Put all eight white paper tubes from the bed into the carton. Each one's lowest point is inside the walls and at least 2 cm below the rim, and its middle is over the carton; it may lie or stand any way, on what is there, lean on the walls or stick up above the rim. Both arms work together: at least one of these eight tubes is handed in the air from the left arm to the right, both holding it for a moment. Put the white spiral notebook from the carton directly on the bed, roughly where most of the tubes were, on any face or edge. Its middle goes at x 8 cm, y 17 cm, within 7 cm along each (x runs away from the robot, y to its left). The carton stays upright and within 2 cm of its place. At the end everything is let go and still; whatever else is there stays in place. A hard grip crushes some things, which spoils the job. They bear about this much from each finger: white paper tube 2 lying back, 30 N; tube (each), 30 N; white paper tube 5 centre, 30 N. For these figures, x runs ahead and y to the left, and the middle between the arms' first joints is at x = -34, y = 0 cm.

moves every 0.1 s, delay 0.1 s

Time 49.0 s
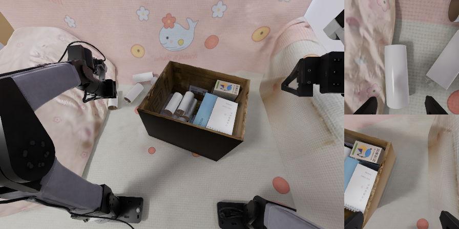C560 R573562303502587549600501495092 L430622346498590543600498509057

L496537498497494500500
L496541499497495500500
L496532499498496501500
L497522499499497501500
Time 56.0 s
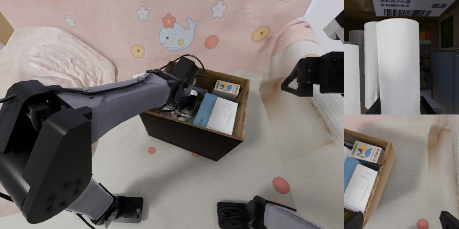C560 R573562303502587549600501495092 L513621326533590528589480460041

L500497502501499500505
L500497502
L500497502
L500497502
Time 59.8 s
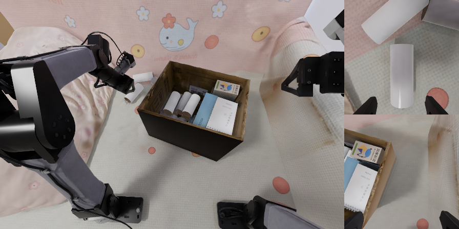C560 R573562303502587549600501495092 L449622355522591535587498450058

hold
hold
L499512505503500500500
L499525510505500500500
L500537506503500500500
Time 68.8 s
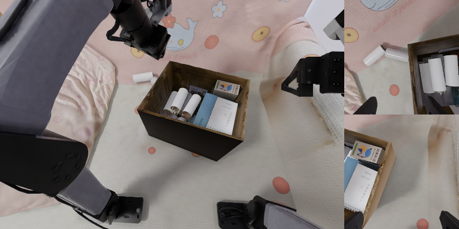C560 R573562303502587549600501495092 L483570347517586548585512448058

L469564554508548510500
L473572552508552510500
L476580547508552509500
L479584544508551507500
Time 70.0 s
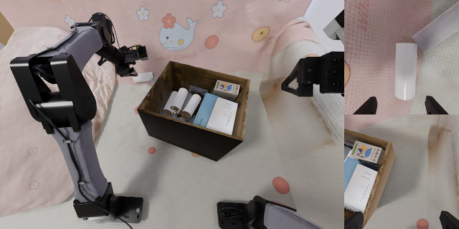C560 R573562303502587549600501495092 L456615376536586536519531407058

L507519501497505496500
L507519501497504496500
L506517499497503497500
L504511498498502498500
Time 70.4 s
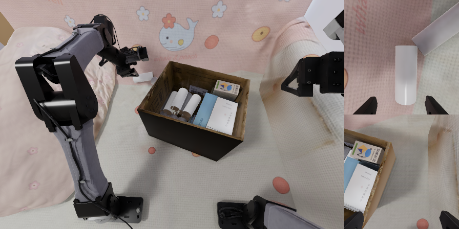C560 R573562303502587549600501495092 L457617377539585535517530406058

L502503499
L501501499
L501502499
L500502499
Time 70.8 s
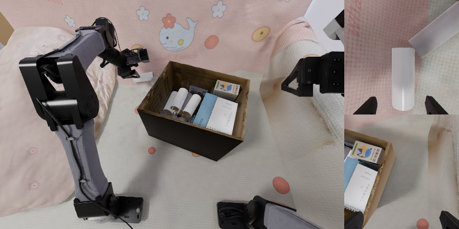C560 R573562303502587549600501495092 L458619377541585533516529406058

L500502499
L499502499
L500502499
L500502499
L499502499
L499502499
L499502499
L499502499
L500502499
L500502499
L500502499
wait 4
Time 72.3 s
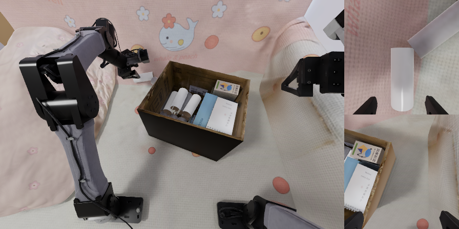C560 R573562303502587549600501495092 L458619376541585533516529406058

hold
L498513507501500500500
L497527514503500500500
L497538515502500500500
L496542513500500500500
L496530510
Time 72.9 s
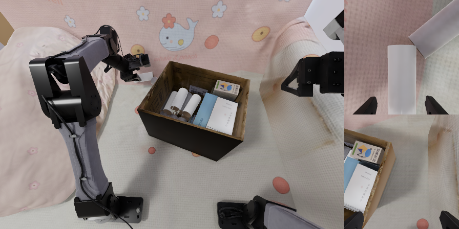C560 R573562303502587549600501495092 L458628379541585533516529406058

L497518508501500500500
L497504506502500500495
L497498505502500500495
L498497504502500500494
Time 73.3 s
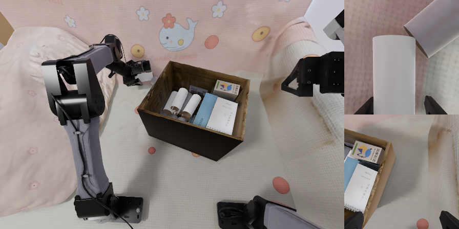C560 R573562303502587549600501495092 L458635380541586532516527405055

L498497504501500500494
L498497503501500500494
L498497503501500500494
L498496503501500500494
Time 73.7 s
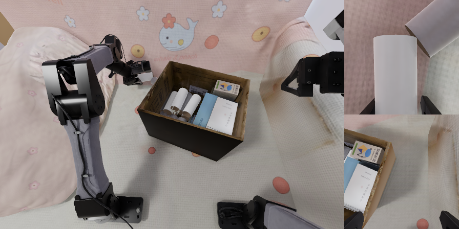C560 R573562303502587549600501495092 L458636380541586532516528405046

L498495503502500500494
L499495503501500500494
L500496502501500500494
L501497502501500500494
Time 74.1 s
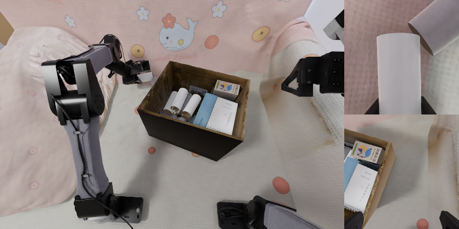C560 R573562303502587549600501495092 L457635381541585533516528405039

L501499500500500500495
L501499499500500500495
L503484497497491496507
L504470494494483493500
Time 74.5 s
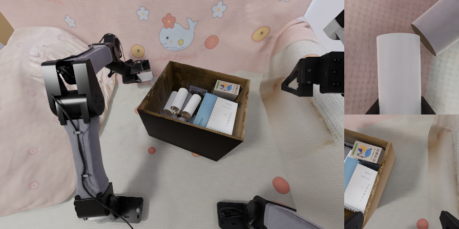C560 R573562303502587549600501495092 L457635381541585533516529406038

L511443488496475489500
L518417482499471487500
L525395475504470485500
L532386475509471484500
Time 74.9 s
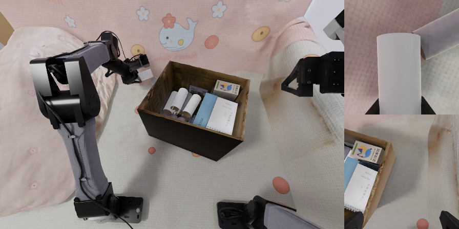C560 R573562303502587549600501495092 L458626376541584534539518410038

L538397467508473483500
L539412461505475481500
L539428453499475480500
L539435449496475479500
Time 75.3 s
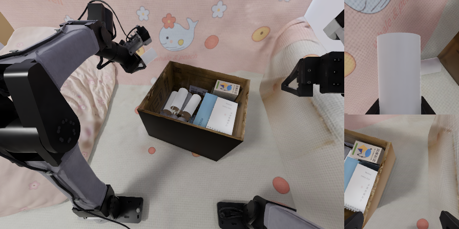C560 R573562303502587549600501495092 L470596364545575549561514422038

L542444443491475480500
L544451437486475480500
L548469434478475483500
L549487434471476486500
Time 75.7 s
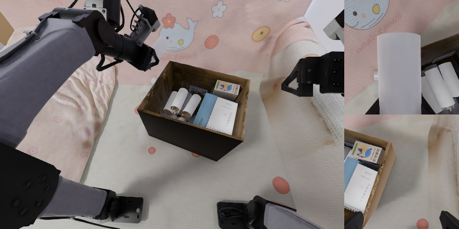C560 R573562303502587549600501495092 L485579347550570551575494435038

L549515447469478493500
L547532461470480498500
L541547481476483502500
L536562497481486505500
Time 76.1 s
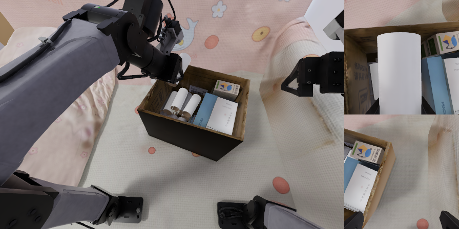C560 R573562303502587549600501495092 L505583330550580534581471450038

L526565505488489505500
L521561507495492504500
L516551504500494502500
L515544504503496501500
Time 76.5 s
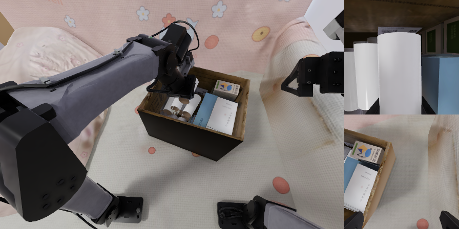C560 R573562303502587549600501495092 L513605328543588520586467462038

L511532502503497501500
L508525501503498502500
L505513503504498502500
L503507502504498502500
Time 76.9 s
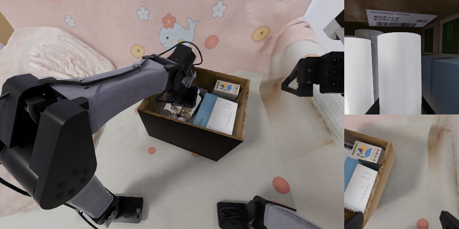C560 R573562303502587549600501495092 L516615327542589519587467463038

L501504502504498502500
L500504501503498502500
L500504500503498502500
L500505500503498502500
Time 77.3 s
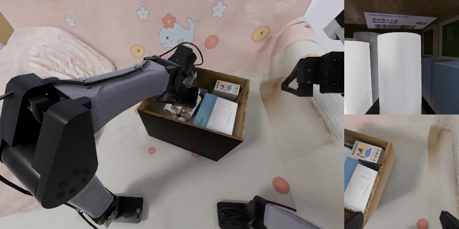C560 R573562303502587549600501495092 L517616328542589520587467463038

L500503500502498502500
hold
L500498501
hold
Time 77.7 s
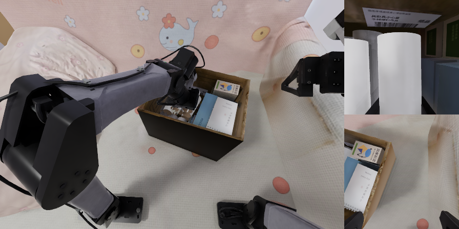C560 R573562303502587549600501495092 L517617327540589521588469464038

hold
hold
hold
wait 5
L500499499500500499514
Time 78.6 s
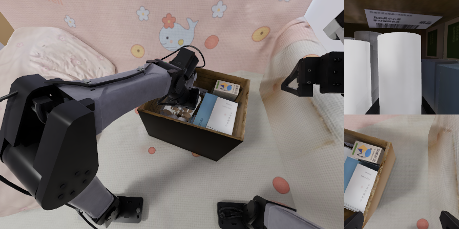C560 R573562303502587549600501495092 L517617328540589522588470464038

L500499500500500499511
L500498500501500499505
L500497501
L500497501
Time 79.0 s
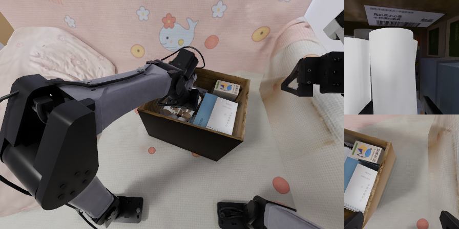C560 R573562303502587549600501495092 L516618327539589522588470464049

L500496501
L493487495498500501500
L485479488494501503500
L478456489493497503500
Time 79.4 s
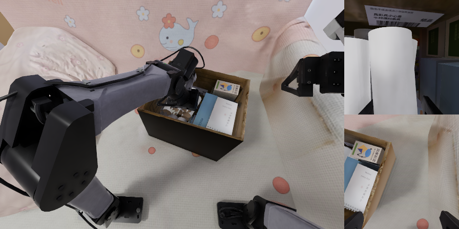C560 R573562303502587549600501495092 L516617327539590521588470464049

L476435493494494501500
L475415503497487496509
L474409507498480492509
L469417517499473487505
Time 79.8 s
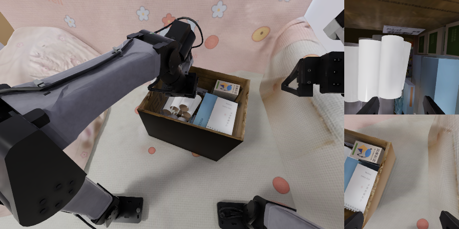C560 R573562303502587549600501495092 L512596329540588526590468471055

L464429526499469484500
L453457540496466484500
L447477551494465484500
L446510555488466487500
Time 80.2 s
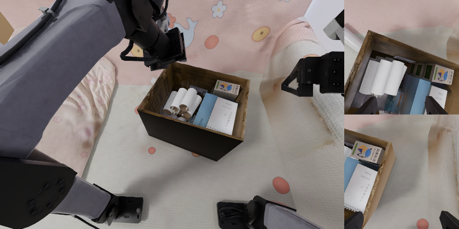C560 R573562303502587549600501495092 L500572340542579544589455497057

L448539558482468490500
L458567553475471493500
L464579548473473494500
L476585536473476495500
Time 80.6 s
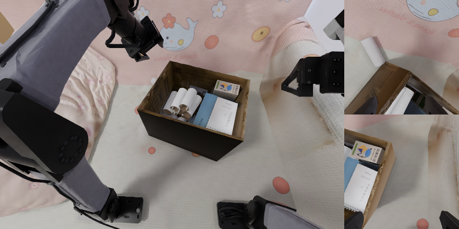C560 R573562303502587549600501495092 L483580359532582547580450533057

L483587528474478497500
L494586515476483499500
L501585507478487500500
L502569499483491501500
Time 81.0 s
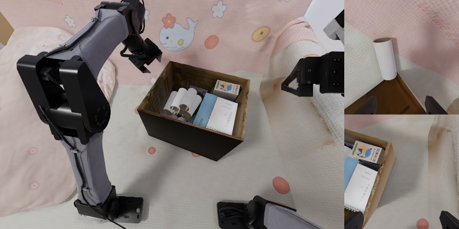C560 R573562303502587549600501495092 L480605367528591532569458559057

L502554496488495502500
L502538496492497502500
L501529497494499502500
L500525498494499502500
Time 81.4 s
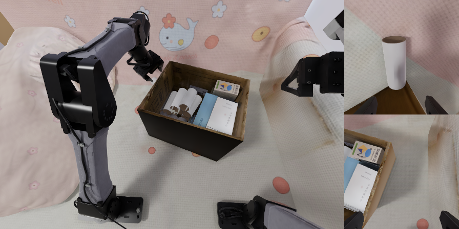C560 R573562303502587549600501495092 L481615367526593525566463566057

L498525498494499502500
L498525497493499502500
L498525497494499502500
L498522497494500502500
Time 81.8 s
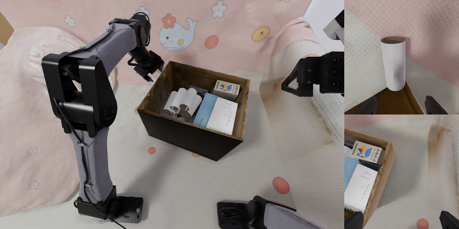C560 R573562303502587549600501495092 L481617367526593525566464566057

L498513497496500501500
L499505498
hold
L499498499
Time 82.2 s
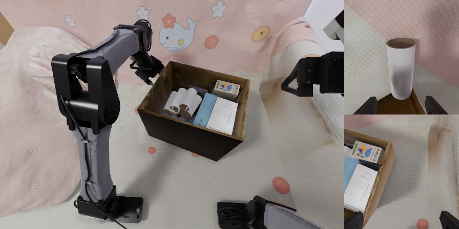C560 R573562303502587549600501495092 L480622367525595521566468568057

L499498499
L499498499
L500498500
L500498500
L500498500
L500498501
L500498501
L500498501
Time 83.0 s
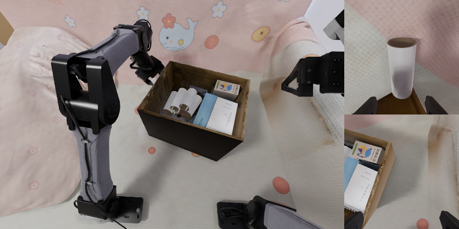C560 R573562303502587549600501495092 L480622366525595521566468568057

hold
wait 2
L492503510
L485506520501501500500
L488520524501501500500
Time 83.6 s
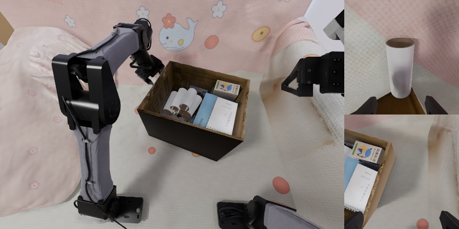C560 R573562303502587549600501495092 L481621368525594521566467568057

L490534521500500500500
L496539512
L502535510
L503523509502501499500
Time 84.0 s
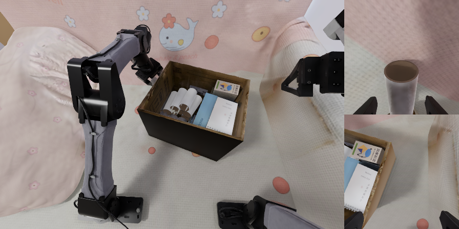C560 R573562303502587549600501495092 L478630373524595519566469569057

L503519506
L502517503500501499495
L502516501500501499495
L501513500499501499494
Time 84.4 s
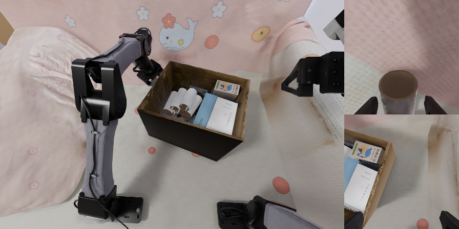C560 R573562303502587549600501495092 L478633374524595521566468568054

L501510501500501500494
L501509500500501500494
L501509501500501500494
L501508500500501499494
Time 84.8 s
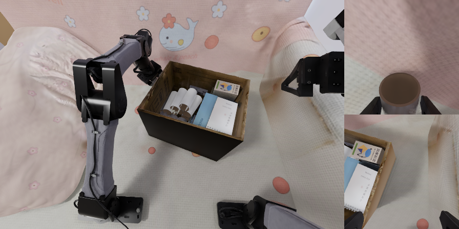C560 R573562303502587549600501495092 L478634375524595521566468568046

L501507499500501500494
L501505499500501500494
L501501500500500500494
L500500501500500500494
